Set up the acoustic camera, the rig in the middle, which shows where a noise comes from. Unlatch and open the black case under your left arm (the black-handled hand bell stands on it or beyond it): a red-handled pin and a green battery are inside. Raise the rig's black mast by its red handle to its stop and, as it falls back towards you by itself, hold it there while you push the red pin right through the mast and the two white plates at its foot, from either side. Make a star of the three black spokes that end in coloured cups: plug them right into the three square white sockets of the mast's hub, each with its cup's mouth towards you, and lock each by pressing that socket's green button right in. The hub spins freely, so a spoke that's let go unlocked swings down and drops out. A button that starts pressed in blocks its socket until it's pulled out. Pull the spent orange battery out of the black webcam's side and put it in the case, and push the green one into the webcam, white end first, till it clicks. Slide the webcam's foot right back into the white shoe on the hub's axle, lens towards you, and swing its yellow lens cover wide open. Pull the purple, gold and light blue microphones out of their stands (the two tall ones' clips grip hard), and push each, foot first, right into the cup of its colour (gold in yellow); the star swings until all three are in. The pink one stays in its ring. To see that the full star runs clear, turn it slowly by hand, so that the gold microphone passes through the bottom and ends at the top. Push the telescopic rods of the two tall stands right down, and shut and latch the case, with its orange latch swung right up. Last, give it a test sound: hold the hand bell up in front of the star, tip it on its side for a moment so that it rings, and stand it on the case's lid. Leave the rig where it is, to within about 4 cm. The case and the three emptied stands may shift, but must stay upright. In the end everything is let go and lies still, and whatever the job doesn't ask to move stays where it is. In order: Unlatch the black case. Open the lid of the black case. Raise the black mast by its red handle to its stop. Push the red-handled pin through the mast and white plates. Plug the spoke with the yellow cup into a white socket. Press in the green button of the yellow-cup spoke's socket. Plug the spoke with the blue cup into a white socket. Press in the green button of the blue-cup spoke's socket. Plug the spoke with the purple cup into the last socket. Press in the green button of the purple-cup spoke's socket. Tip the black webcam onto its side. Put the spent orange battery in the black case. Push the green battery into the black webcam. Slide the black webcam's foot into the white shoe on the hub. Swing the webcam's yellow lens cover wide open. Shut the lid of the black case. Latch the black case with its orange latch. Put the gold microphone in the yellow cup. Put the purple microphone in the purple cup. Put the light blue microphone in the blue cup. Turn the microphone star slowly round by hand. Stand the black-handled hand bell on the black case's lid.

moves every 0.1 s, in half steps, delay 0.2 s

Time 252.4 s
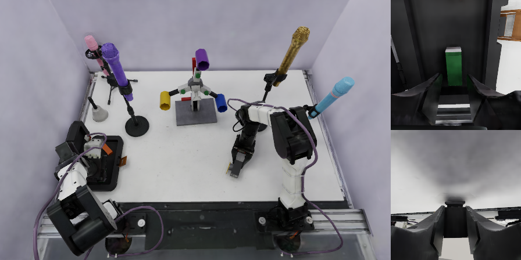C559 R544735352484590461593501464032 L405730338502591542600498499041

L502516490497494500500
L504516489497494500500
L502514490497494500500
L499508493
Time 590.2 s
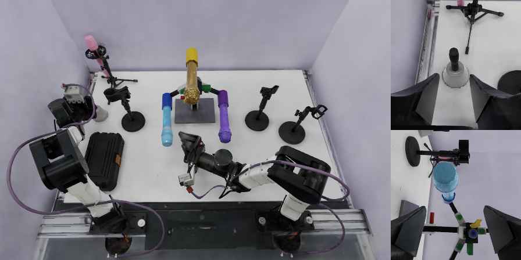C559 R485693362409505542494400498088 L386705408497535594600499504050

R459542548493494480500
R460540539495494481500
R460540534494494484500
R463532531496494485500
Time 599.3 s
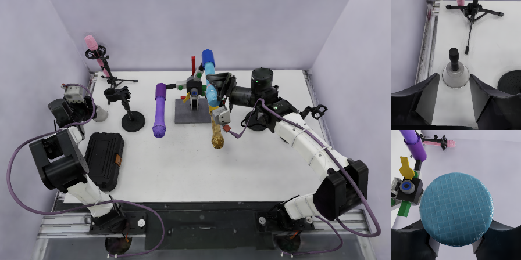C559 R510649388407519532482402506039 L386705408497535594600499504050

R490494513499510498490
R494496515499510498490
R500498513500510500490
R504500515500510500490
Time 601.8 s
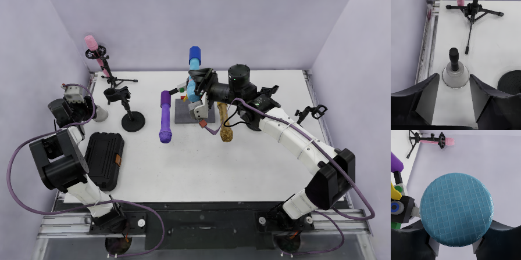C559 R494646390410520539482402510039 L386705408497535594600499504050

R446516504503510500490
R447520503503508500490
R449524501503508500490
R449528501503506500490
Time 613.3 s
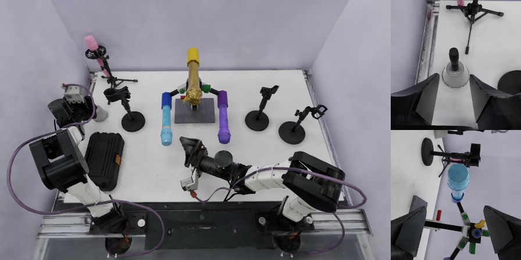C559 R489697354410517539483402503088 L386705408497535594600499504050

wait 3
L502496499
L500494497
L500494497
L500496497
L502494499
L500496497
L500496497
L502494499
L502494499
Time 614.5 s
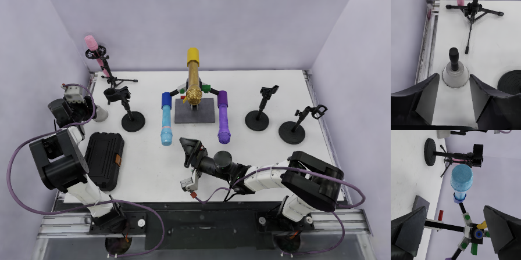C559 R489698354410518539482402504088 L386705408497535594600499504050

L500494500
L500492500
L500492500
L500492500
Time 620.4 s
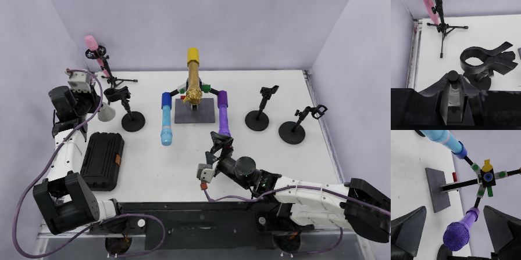C559 R513688353426514566520411541088 L410674395505534594600500495016

R546492498474524516500 L566494436493504498490
R537484500480520517500 L554496444
R537478500479520518500 L552492443496502498490
R535476502479520518500 L552498443496502498490
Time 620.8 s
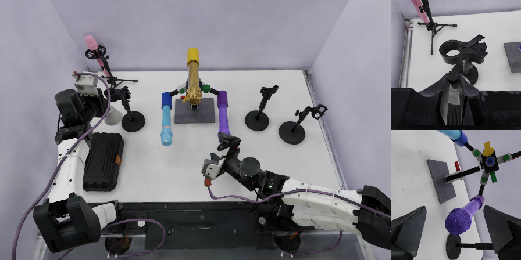C559 R519688352431517570528416547088 L420670388509534594600499491016

R541470502476524521500 L562500437493502498490
R531466503483520520500 L550502447494502500490
R534466503481522521500 L547498447494500500490
R539472503480522520500 L544498447494498500490
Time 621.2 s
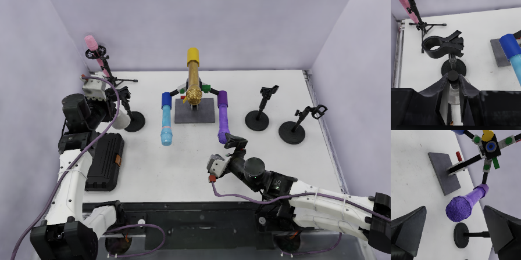C559 R523687351435520573536423553088 L431666381514533593599499486016

R545468504476526521500 L555496441494500500490
R538466505483522520500 L544494450
R539466503481522521500 L540488451
R542474504479522518500 L538486452497496500490
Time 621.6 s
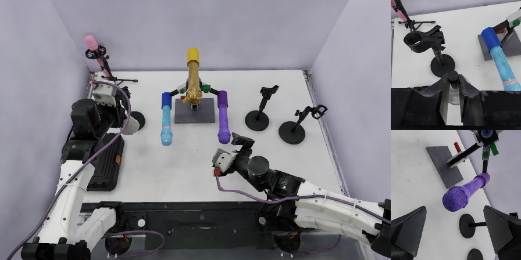C559 R528684351440523577545431556088 L441665374518535592598499481016

R549470503477526519500 L549480446
R538466502483522520500 L538474455
R538470499483522520500 L531464456504494499490
R541476499480522520500 L528464456504492499490
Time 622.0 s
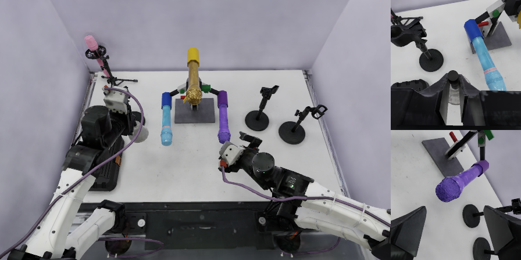C559 R533682351446526580555439557088 L451664366522537590597499476016

R550470500478526521500 L541464450503494500490
R540468501481522518500 L533468459502494499490
R540468498483520520500 L526468460502490499490
R541472496481520518500 L523472462502488499490
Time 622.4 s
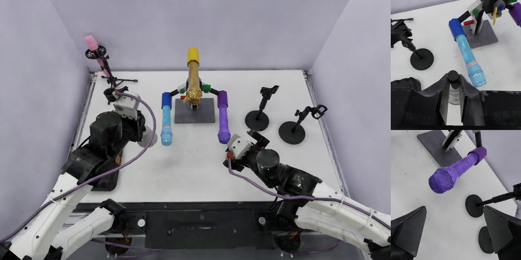C559 R538681351452531582564448557088 L461659359527537589596499471016

R546470495478522521500 L536472456501490502490
R533474493481518518500 L531478466501492502490
R532474491483516520500 L531486481501486502490
R535476492480516520500 L538494489501486502490
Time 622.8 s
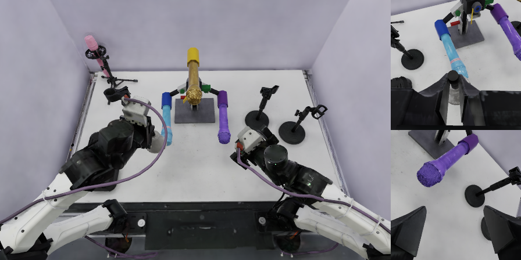C559 R545678352458534584573457553088 L471655351531536588594498467016

R543472492477520522500 L555494490501488502490
R533470493483516520500 L543494492503490500490
R528472490483514520500 L541498508504488499490
R528478487481514518500 L541502520506488498490
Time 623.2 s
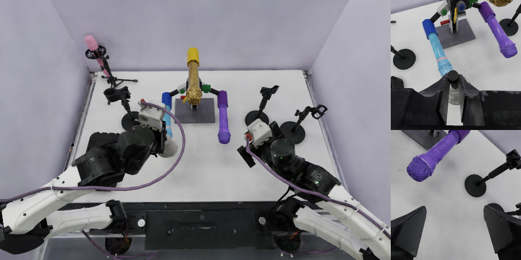C559 R551676352464539585580467549088 L481656348531538587594499467016

R536474490480518522500 L560502528506490498490
R529474491484514519500 L556498523506494495490
R525478489481514518500 L561492522506496492490
R521482488483510517500 L555486522509496489490
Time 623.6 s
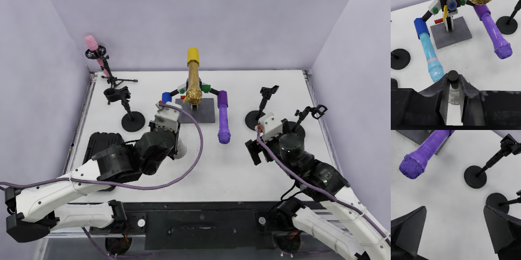C559 R556674351469543585587476544088 L489660350528540587595502468016

R521478490483512517500 L556484523509494489490
R522480492484512516500 L553488523508496491490
R514480491486508514500 L542488519506494492490
R506482492492504512500 L524482516506494492490
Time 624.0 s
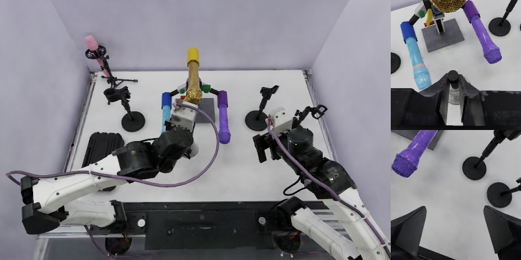C559 R561673351473549583591484539088 L498662352530539587594501467016

R509482492492506512500 L512478511508494491490
R512478492492506512500 L502478509508494494490
R516474494490508513500 L496478508508494494490
R515474496490508513500 L496482508506494495490
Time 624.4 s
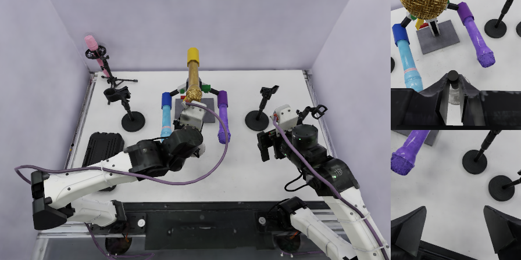C559 R563673350474552581593489536088 L502662353531539587594500467016

R512478492490506513500 L494482508507494496490
R509480489490506513500 L495484507506494498490
R508478491492506512500 L494488505504496499490
R502478493496504511500 L497490503
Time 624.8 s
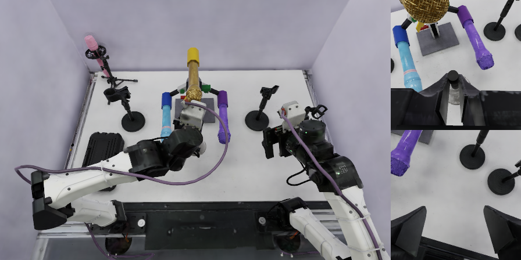C559 R566671351476556580595495532088 L502661354530537588595499468016

R498482494499500508500 L498494501
R496484495501500507500
R496482495
R497482497
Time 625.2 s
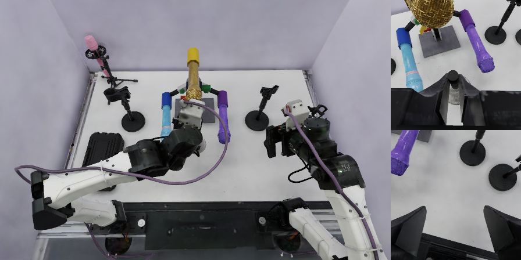C559 R567671350476557579595498530088 L502659354529535589595499470016

R497482497
R499482498
R499486498
R500494500
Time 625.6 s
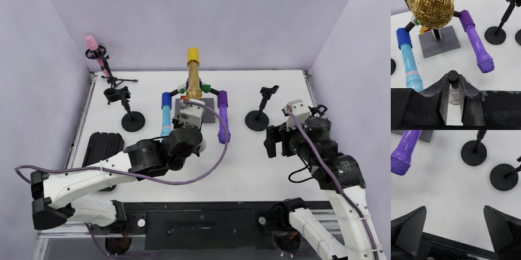C559 R566669350475556579595499531088 L502659354529535589595499470016

hold
hold
hold
L500502500509512529490
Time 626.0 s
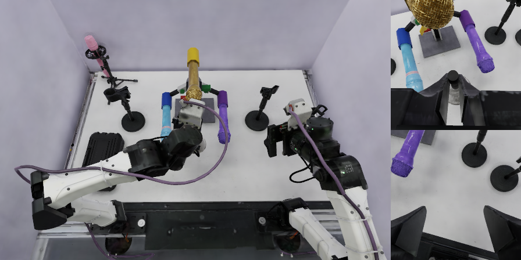C559 R566668350475556579595500530088 L502659354529535589595499469016

L500502500519522560490
L502502499527532587490
L502506499532536604490
L497510503536538611490
L491510505537538615490
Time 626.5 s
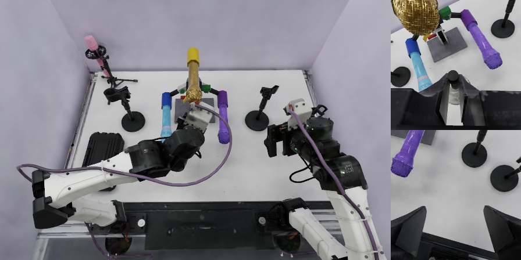C559 R566668350475556579595500530088 L503659354531535588586529459016

L491506508538538617490
L492508506538538617490
L497512505540538618490
L495516504538538620490
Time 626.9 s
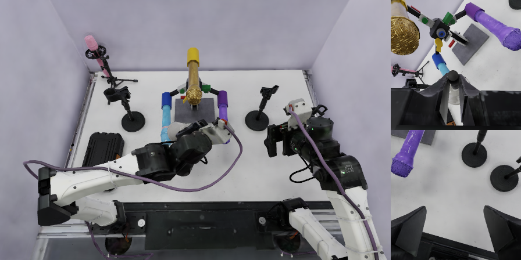C559 R566668350475556579595500530088 L502658353531535588551572453016

L494522505539538621490
L494524505539538624490
L494524505529526593490
L495518504520516561490
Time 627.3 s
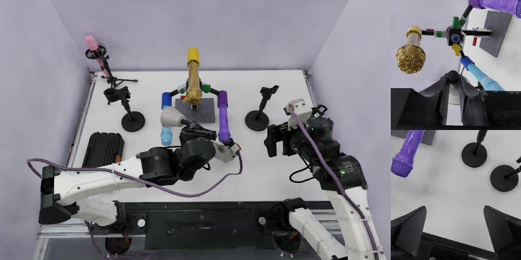C559 R566668350475556579595500530088 L502658354530535589499593463016

L496514501511506532490
L496518501507502520490
L493522501504500515490
L493524501502498512490
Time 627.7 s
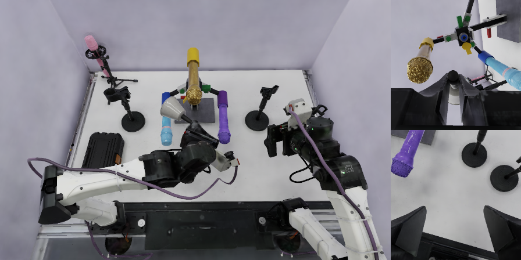C559 R566668350475556579595500530088 L503657354530534589477593472016

L492520499501498510490
L494510500
L497504500490486472490
L497506500479476441490
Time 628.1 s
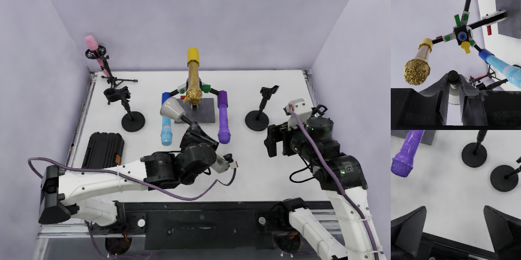C559 R566668350475556579595500530088 L502659354528535590472592473016

L500504500471466412490
L500500500465462396490
L503494500463458388490
L503494500462458383490
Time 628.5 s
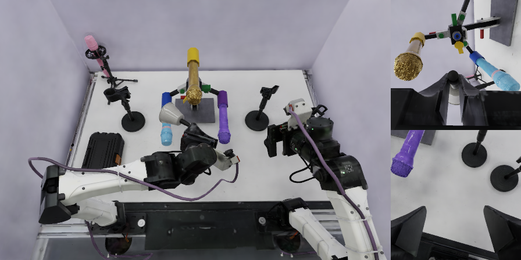C559 R566668350475556579595500530088 L502660353528535590501593463016

L503496503460458382490
L503498503459458380490
L504496499458460379490
L506488498458460376490
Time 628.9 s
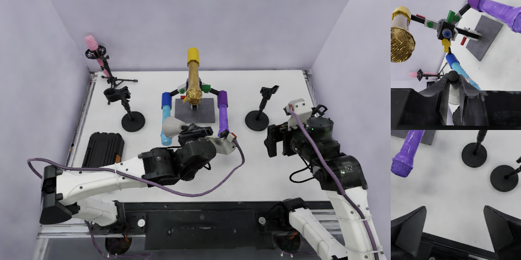C559 R566668350475556579595500530088 L501661354526534590552574457016

L506482495458462373490
L506476495461462370490
L508474494470472400490
L508478494479484432490
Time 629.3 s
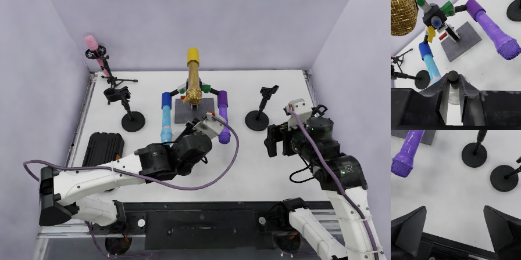C559 R566668350475556579595500530088 L501662355526535590588530463016

L510488494485494460490
L509492495489500475490
L505492496491500484490
L503492497493502485490
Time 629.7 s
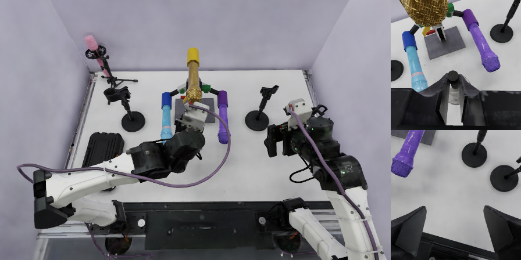C559 R566668350475556579595500530088 L502661354527534590595506469016

L502490499494502490490
L502488499496502493490
L500486497
L502486499
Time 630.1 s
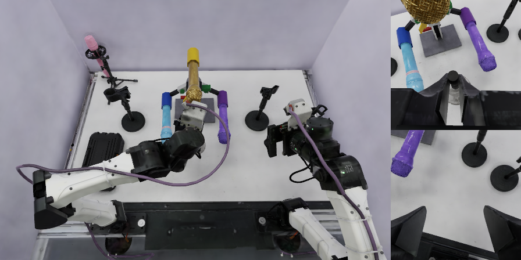C559 R566669350475556579595500530088 L502662354528536589595501469016

L500488500
L500492500
hold
hold
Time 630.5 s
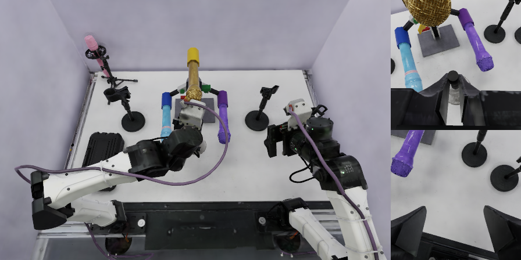C559 R566669350475556579595500530088 L502660354530536588595499469016

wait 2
L470494499501490502490
L439488496500480500490
L412482495501470502490
L417480497502470499490
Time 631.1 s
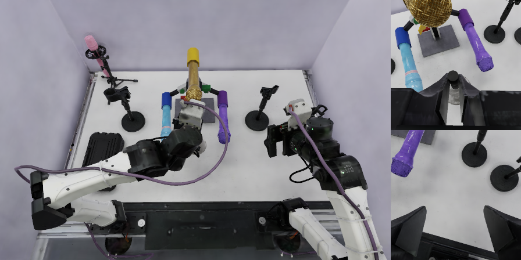C559 R566669350475556579595500530088 L500660353529536589595499469016

L411480500501466502490
L406486501500462503490
L395490500500460506490
L408494499500464506490
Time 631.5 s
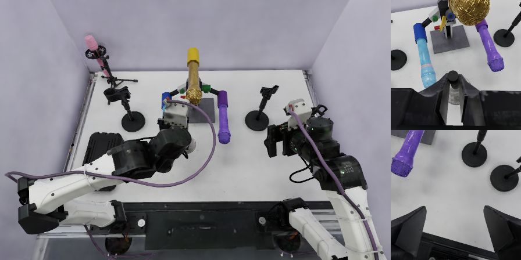C559 R566669350475556579595500530088 L489655352519536592598497481016

L401498497500464506490
L400504496501462507490
L390510494501458507490
L410510495501464507490
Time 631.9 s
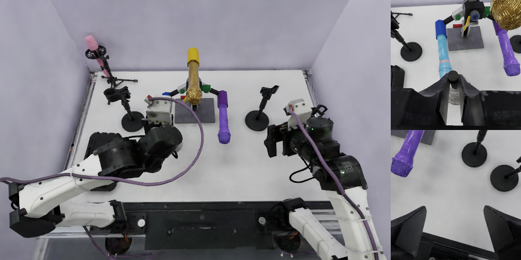C559 R566669350475556579595500530088 L477653351506536593600496495016

L407516492501464507490
L404524492502462509490
L394530490502458509490
L407530492502464512490
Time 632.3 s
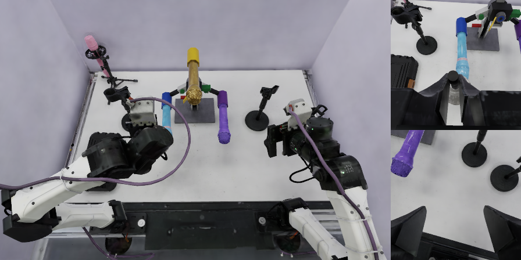C559 R566669350475556579595500530088 L466654350493537593599495510016

L404540489499464514490
L403546488499464517490
L395552487499460517490
L410544487499466517490
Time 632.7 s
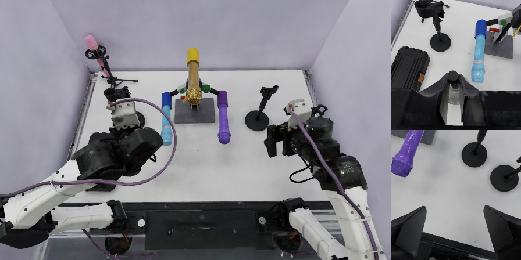C559 R566669350475556579595500530088 L454656349480537590597493525016

L410542490500466516490
L408542494499466517490
L397550496497462518490
L417540497499470517490
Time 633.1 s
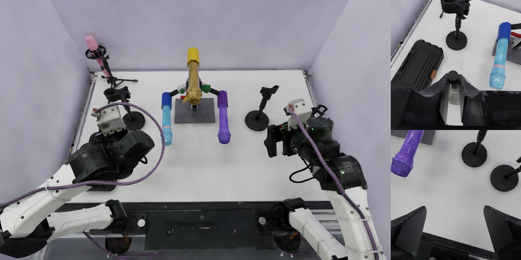C559 R566669350475556579595500530088 L441660347466538586592493539016

L427542507497474515490
L433548517497476515490
L424560525494472515490
L444550524493482514490
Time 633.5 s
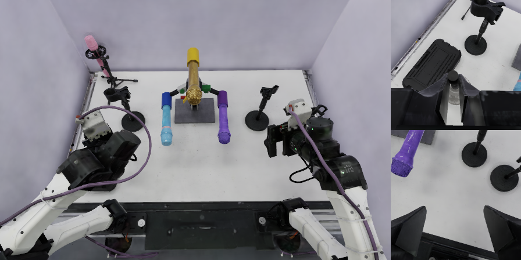C559 R566669350475556579595500530088 L427665346450536579583494555016

L452550530493486511490
L454552536494488508490
L443564541492484506490
L452554533492488506490
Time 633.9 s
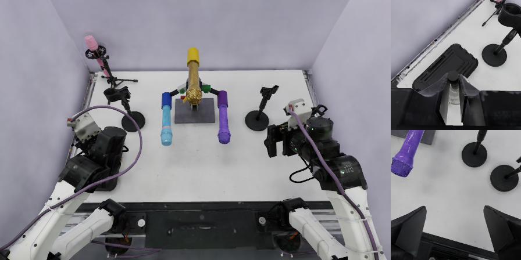C559 R566669350475556579595500530088 L416671348439535571575496567016

L456554537495490504490
L460554539495492504490
L457560539495490504490
L456558535495490504490
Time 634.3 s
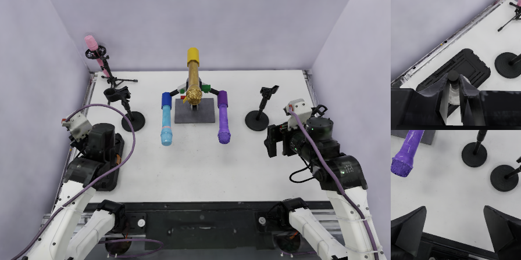C559 R566669350475556579595500530088 L407677351431535563566497575016

L475556529497496503490
L485550523
L494548518
L496546514494502502490
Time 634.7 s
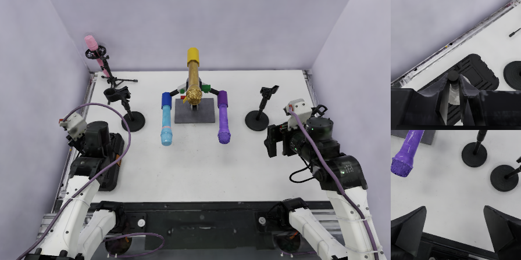C559 R566669350475556579595500530088 L401683354426535558561497579016

L498546510494502502490
L499546508493502501490
L500548506491502502490
L498546504491502502490
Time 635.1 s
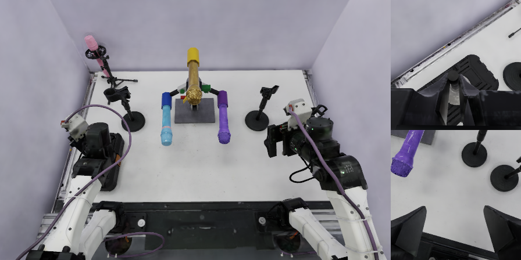C559 R566669350475556579595500530088 L401686355427534559562497579016

L498546504491502502490
L498542501491502502490
L498536501491502502490
L498532501491500502490
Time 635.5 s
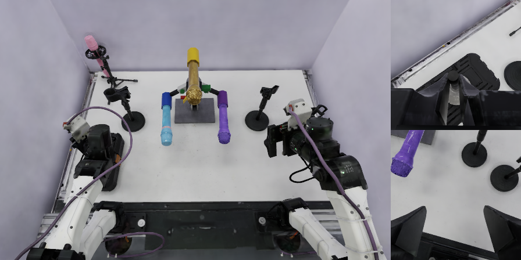C559 R566669350475556579595500530088 L401689355427534559562497579016

L498530501491500502490
L498530501491500502490
L500530500491500502490
L499526498493500501490
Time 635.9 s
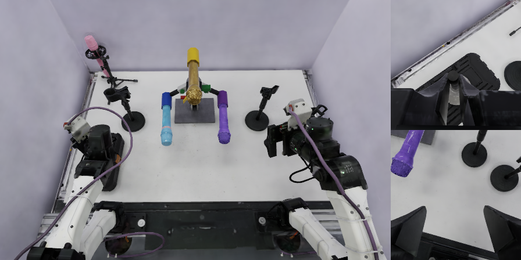C559 R566669350475556579595500530088 L401689356427534559562497579016

L499516498
L500512497
L500510497
L499510496
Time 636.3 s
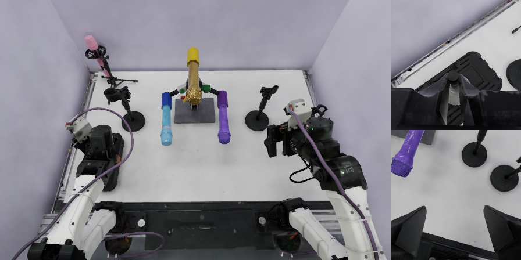C559 R566669350475556579595500530088 L401691356427534559562498578016

L499512496
L500510494
L500510494
L500510494
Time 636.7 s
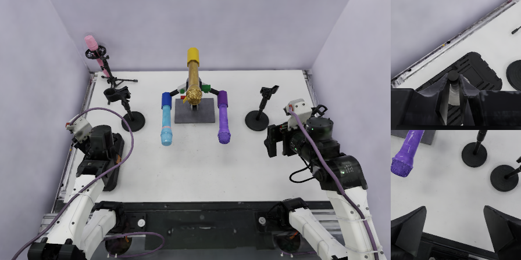C559 R566669350475556579595500530088 L401691356426534559562498579016

L500510494
L500510494
L500510494
L500510494494502500535
L500510494494502500535
L500508497494502500532
L500488506
L502476512510500499500
